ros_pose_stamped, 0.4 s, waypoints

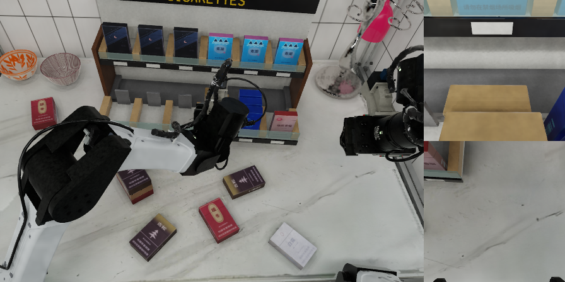R 263 -334 220, 50 -2 -86, -2 -100 1, 68. L 442 -67 123, 94 -9 -34, -9 -100 0, 49. Camera -120 3 742, 59 -7 -80, -5 -100 5
right_pose: {position: {x: 0.2632, y: -0.3338, z: 0.2204}, orientation: {x: 0.966, y: -0.008, z: 0.260, w: 0.007}}
right_gripper: {position: 0.0675}
left_pose: {position: {x: 0.4415, y: -0.0669, z: 0.1227}, orientation: {x: 0.818, y: -0.038, z: 0.573, w: 0.028}}
left_gripper: {position: 0.0488}

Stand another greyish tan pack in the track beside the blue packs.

right_pose: {position: {x: 0.2630, y: -0.3338, z: 0.2201}, orientation: {x: 0.966, y: -0.008, z: 0.260, w: 0.007}}
right_gripper: {position: 0.0682}
left_pose: {position: {x: 0.4433, y: -0.0658, z: 0.1195}, orientation: {x: 0.819, y: -0.036, z: 0.572, w: 0.029}}
left_gripper: {position: 0.0387}
